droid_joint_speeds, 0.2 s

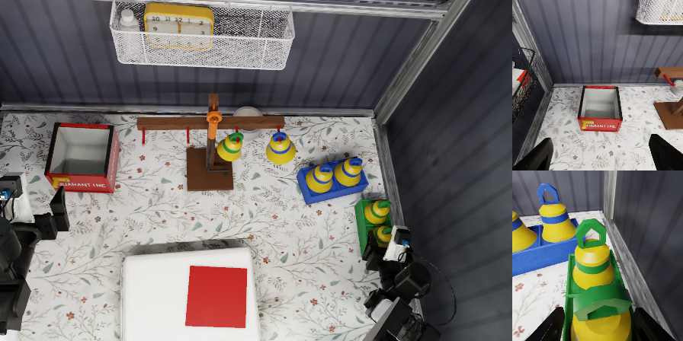R joints -45 94 22 47 -34 -13, 329 -493 84, 93 -13 -35, -15 -99 -1, 67. L joints -1 60 63 -24 -1 1, 357 305 337, 93 0 -36, 0 -100 0, 92. Camera 2 -2 1205, 42 -13 -90, -6 -99 12

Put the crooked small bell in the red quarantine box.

[-0.37, -0.72, -0.29, -0.53, -0.31, -0.18, 0.27, 0.00, 0.00, 0.00, 0.00, 0.00, 0.00, 0.00]
